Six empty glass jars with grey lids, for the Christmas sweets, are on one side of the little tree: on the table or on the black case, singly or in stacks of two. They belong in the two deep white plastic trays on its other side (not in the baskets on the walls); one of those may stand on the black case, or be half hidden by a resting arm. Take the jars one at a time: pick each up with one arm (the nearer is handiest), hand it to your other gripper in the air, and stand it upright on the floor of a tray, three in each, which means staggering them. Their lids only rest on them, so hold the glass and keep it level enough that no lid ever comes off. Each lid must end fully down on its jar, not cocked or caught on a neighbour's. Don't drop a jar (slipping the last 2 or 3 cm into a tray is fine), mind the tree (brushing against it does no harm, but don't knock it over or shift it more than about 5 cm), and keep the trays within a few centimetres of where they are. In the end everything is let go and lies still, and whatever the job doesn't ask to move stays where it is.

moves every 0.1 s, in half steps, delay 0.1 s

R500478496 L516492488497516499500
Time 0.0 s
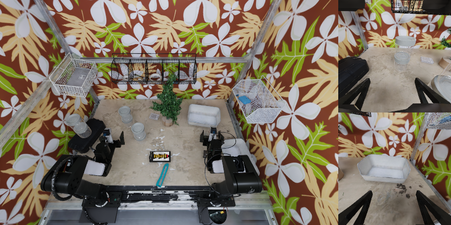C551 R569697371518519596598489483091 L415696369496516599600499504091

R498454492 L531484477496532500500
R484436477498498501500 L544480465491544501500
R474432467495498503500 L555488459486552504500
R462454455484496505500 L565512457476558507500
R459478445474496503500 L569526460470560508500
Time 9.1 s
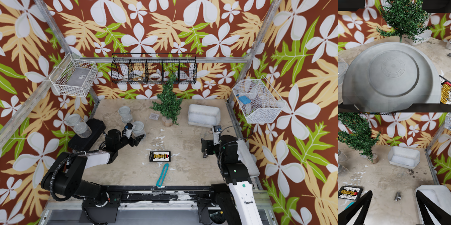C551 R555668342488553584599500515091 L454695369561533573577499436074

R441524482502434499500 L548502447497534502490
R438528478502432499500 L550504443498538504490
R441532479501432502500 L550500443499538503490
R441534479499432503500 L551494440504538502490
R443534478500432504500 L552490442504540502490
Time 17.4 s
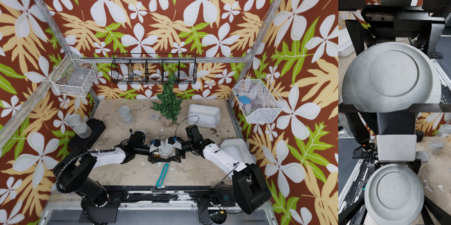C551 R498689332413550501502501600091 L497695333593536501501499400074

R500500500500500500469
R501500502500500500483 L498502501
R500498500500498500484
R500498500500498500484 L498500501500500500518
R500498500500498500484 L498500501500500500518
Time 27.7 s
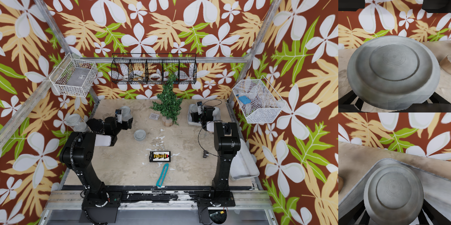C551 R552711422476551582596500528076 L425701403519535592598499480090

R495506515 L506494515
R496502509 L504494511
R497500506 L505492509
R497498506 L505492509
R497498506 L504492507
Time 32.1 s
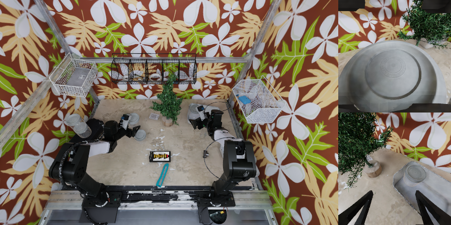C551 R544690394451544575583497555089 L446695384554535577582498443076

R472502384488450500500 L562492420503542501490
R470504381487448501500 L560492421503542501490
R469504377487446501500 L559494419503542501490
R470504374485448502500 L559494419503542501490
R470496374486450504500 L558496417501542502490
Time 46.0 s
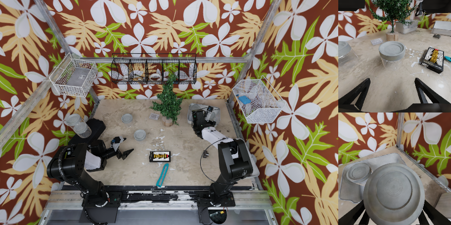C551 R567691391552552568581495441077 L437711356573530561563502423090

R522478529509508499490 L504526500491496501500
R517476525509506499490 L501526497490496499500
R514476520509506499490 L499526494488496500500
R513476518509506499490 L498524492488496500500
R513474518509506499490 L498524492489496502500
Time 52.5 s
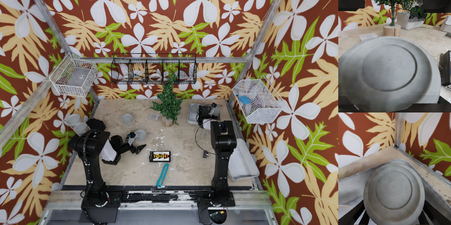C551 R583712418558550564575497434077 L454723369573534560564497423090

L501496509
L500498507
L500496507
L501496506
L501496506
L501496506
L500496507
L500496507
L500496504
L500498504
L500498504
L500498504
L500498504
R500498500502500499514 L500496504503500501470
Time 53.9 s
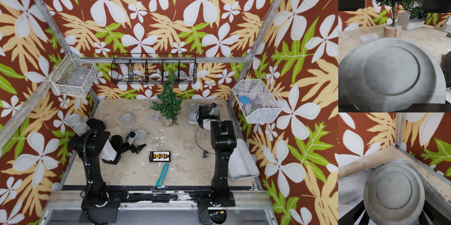C551 R583713418558550565576497435077 L454723370572534560565498424090

R500498500502500499513 L500496504503500501470
R500498500500500500510 L499496503503500501484
R500504496 L501496502502500499486
R500506493 L501496502502502499486
R499510491 L501496502502502499486
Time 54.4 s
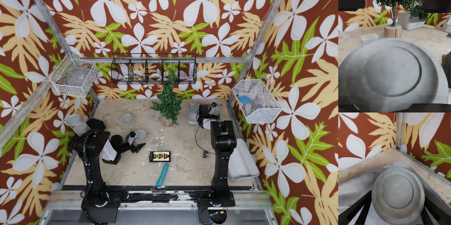C551 R583711419558548566576499435088 L453723370572534561565498424075

R488496479 L501486502
R478484466 L501478502
R469464451 L500466500
R461444437 L502454499
R457432430497490499500 L508448493504504500490
R461438425497482499500 L513450486503508501490
R471464422494468497500 L521466472500512500490
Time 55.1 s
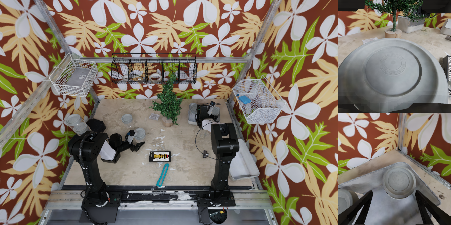C551 R577703413555548568578500437088 L454717370572533561565499424075

R471480431494458497500 L525476464498514501490
R468488438496448498500 L529480458498518501490
R467484443499444498500 L530478457498520501490
R468476445502442499500 L530472457500520500490
R463472448502440499500 L532472456503520501490
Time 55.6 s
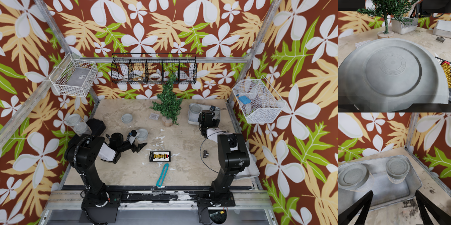C551 R573699400536550579591498459088 L459714366576534555559498420075

R454472446502438499500 L532474456503522501490
R450478441502438499500 L532476456503522501490
R447484434499438498500 L530474457503522501490
R445488430497438499500 L530474457503522501490
R441490428497438499500 L530474457502524499490
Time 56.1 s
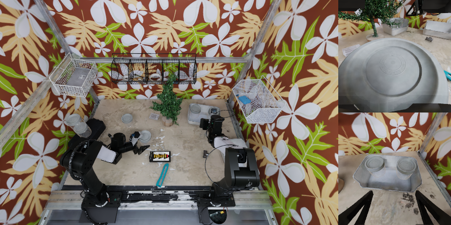C551 R568692391509547588600499491088 L465710360581534547551498414075

R438496422494436501500 L530476457500524500490
R434504416491436501500 L532476456500524500490
R431506410489436502500 L534470459503524501490
R427508403489436502500 L533466462506526499490
R425510400489436502500 L533464465506526499490
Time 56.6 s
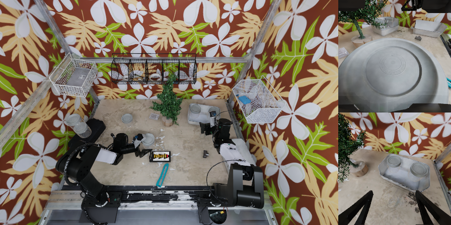C551 R560685381479543588597497525088 L471709353586536537541496409075

R426512397488436503500 L534462466506526499490
R425512396486436504500 L534462464505526497490
R427512395486436504500 L534460464505526497490
R427506395486436504500 L532462463505524497490
R430496397489436504500 L532462463505524497490
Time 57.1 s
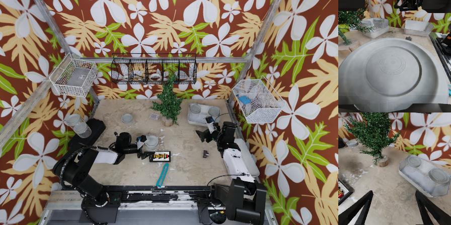C551 R550682367451545575582496556088 L477706347589537526529496404075

R433488398491436505500 L532460463505524497490
R434486395492436507500 L532460463505524497490
R435488392491436508500 L530458464505524497490
R437486389489436509500 L529458462505524497490
R439484387487438510500 L529458462505524497490
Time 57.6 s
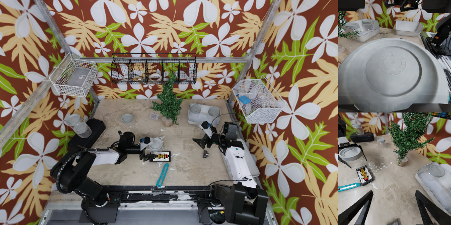C551 R541678354429546553557494582088 L483702342592537515518496402075

R439488387484438509500 L528458461505524497490
R439486383483438510500 L527458459504524495490
R438482381484436512500 L529462462504520495490
R441478379484438512500 L532466467506518494490
R433490393483446510500 L534472475506514494490
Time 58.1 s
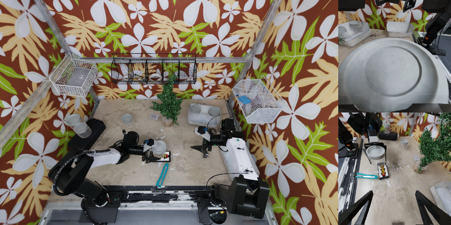C551 R534675342416548526525492597088 L488699335592538505507496400075

R427502411482456508500 L532476488506510494490
R441504430482470508500 L524480498504506495490
R454512457481486507500 L519484505504502495490
R463520473480496505500 L518486508
R464526477479498503500 L518484508504500495490
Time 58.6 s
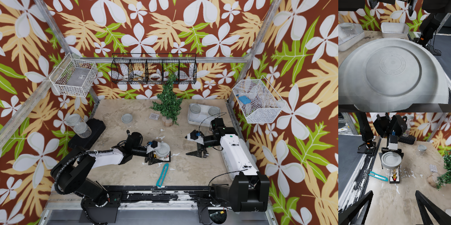C551 R523675334413548506502491600088 L493699332593537500502496400075

R469528479479500503500 L518484508504500495490
R481522479480502502500 L514480508506500494490
R484522477481502499500 L514480508506500494490
R486522476481502499500 L513482506507500496490
R484524472480500498500 L514482508507502496490
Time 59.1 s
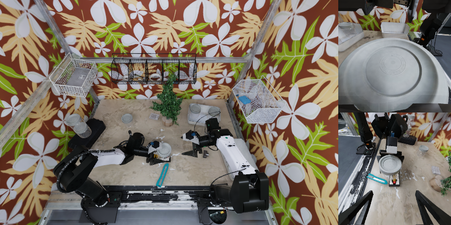C551 R519677335412548505501492600088 L495699332593538500502496400075

R484524472480500498500 L514482508506502494490
R484524472480500498500 L514484508506500494490
R487524473480500498500 L512484505504500495490
R492524470480500498500 L510482506504500495490
R496520470480500498500 L507482505504500495490
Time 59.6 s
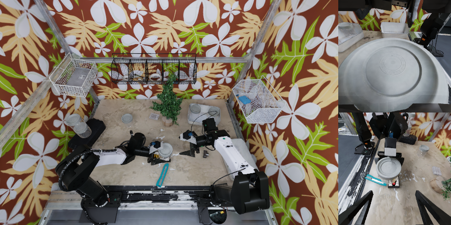C551 R516679336413548505501492600088 L496700332593538500502496400075

R499520466478500499500 L506482506504502495490
R499520466478500499500 L506482506506502494490
R498520464479500500500 L506482506506502494490
R498520464479498500500 L506480506506502494490
R499518463479498500500 L506480506504502495490
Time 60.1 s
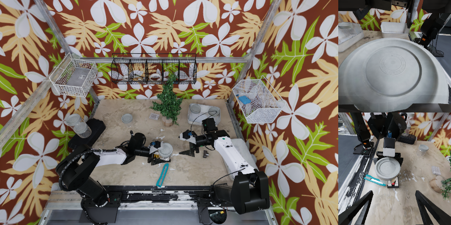C551 R516679337413549506502492600088 L497700333593538501502496400075

R498516464481498499500 L506480506504502495490
R498516464481498499500 L506480506504502495490
R498516464481498499500 L505482504504502495490
R498516464481498499500 L505484504504502495490
R499516463481498499500 L504486502
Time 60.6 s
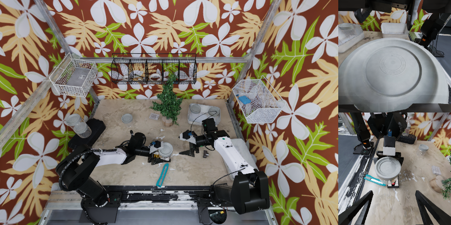C551 R516679337413549506502492600088 L497699333593537501502497400075

R500512468481498499500 L504486502
R500504477487498501500 L504486502
R501502481491498501500 L504486502
R500500484492498502500 L504486502
R498500485494498501500 L504486502
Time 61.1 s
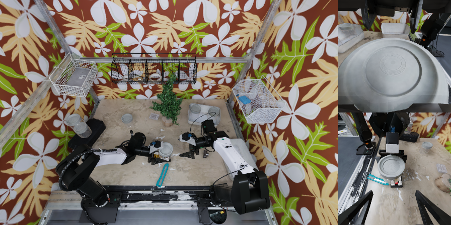C551 R516681335413549503502497600088 L497699333593537501502497400075

R498500485494500501500 L503486501
R498500485494500501500 L503488501
R500500484494498501500 L502492499
R500500484494498501500 L501492497
R499500487494498501500 L501494497
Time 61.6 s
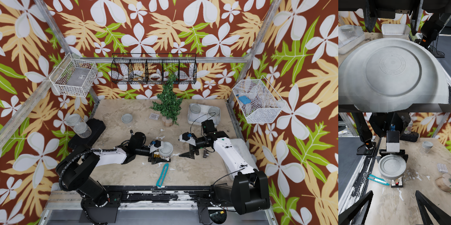C551 R516681334413550503502498600088 L497698333593536501502498400075

R499500487 L499494498
R499500487 L499494498
R499500487 L501494497
R499500487 L499494498
R499500487 L499494498
R499500487 L501494497
R498498489 L501494497
R499498491 L499494498
R499498494 L499494498
R499498494 L499494498
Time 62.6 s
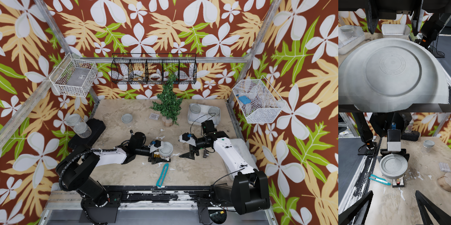C551 R516681333413550502502500600088 L497698334593536501502498400075

R499496494 L501494497
R500496496 L501494497
R500496496 L501494497
R498496497 L499494498
R498496497 L499494498
R498496497 L499494498
R498496497 L499494498
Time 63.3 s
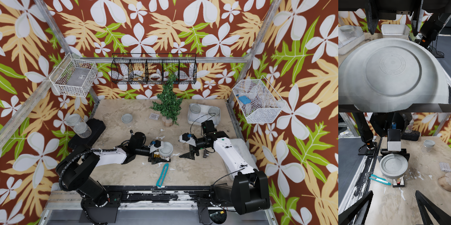C551 R516681333413550502502501600088 L497698333593536501502498400075

R498496497 L500494500
R485504497 L500496500
R468510498 L500496500
R452518500 L500496500
R447520512 L500496500
R462514522504508500500 L500496500
R468514528506510499500 L500496500
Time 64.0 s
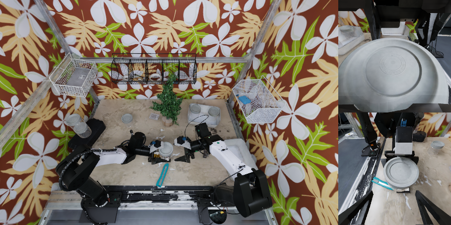C551 R508685329413548496497503600088 L497698333593536500501498400075

R469514530505510497500 L500496500
R470516524503510498500
R473516525503510498500
R479518524502510496500
R479516524502508496500
